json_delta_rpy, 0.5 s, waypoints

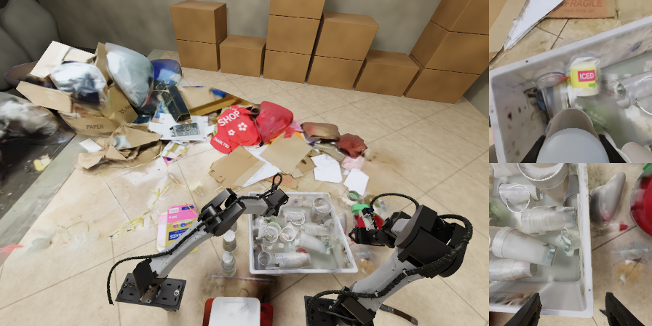R 300 -472 267, 39 16 -91, 8 -99 -14, 61. L 450 -91 190, 58 -10 -81, -20 -98 -3, 49. Camera -114 11 1104, 68 5 -73, 11 -99 3

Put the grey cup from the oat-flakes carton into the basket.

{"right": {"position": {"x": 5.6, "y": -11.3, "z": -44.7}, "rotation": {"roll": 2.8, "pitch": -0.2, "yaw": 1.8}, "grip": 0.59}, "left": {"position": {"x": 10.8, "y": -8.1, "z": -64.8}, "rotation": {"roll": -1.5, "pitch": -2.5, "yaw": 0.9}, "grip": 0.49}}
